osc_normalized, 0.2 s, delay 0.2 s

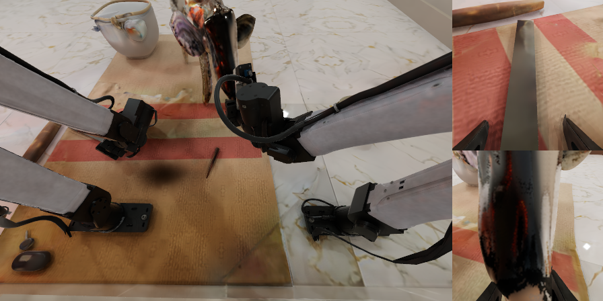R 317 -20 132, 91 28 -31, 30 -95 1, 46. L 244 395 21, 31 78 -54, 93 -36 1, 76. Camera -30 0 454, 48 1 -88, 1 -100 -1

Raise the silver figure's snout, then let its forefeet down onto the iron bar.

[0.000, 0.000, 0.000, 0.000, 0.000, 0.000, 1.00, 0.004, -0.004, 0.004, -0.001, -0.002, -0.008, -0.09]
